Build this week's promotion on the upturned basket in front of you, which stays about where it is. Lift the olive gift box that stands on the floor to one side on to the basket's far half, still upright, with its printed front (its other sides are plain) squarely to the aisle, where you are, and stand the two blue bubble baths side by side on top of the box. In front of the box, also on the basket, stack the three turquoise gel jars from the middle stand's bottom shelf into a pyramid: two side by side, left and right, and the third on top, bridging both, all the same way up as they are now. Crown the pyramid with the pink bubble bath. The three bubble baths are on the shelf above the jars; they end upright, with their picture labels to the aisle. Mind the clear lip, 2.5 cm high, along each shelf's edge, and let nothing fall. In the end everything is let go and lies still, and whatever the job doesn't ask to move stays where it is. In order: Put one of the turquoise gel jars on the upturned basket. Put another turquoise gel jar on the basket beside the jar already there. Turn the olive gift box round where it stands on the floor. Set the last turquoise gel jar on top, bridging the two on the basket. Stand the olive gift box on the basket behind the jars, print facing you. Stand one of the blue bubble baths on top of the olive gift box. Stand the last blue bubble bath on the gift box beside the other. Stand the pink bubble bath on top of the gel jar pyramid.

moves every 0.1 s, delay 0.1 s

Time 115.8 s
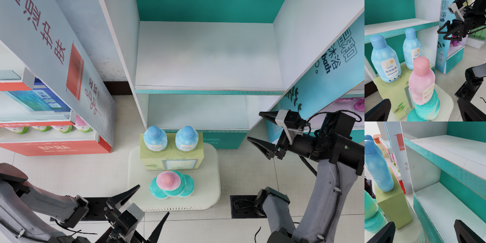C570 R551658303417527548550500587079 L485656257564523573575501434091

hold
hold
hold
hold
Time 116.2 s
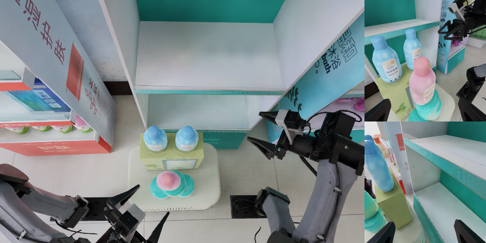C570 R551658303417527548550500587079 L485656257564523573575502434091

hold
hold
hold
hold
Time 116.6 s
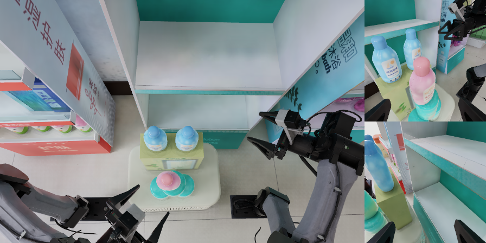C570 R551658303417527548550500587079 L485656257564523573575502434091

hold
hold
hold
hold
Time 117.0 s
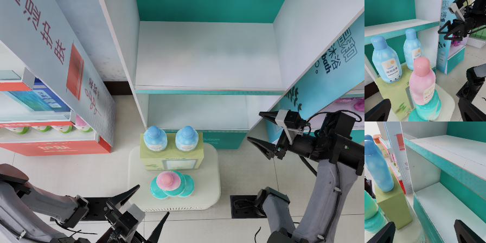C570 R551658303417527548550500587079 L485656257564523573575502434091

hold
hold
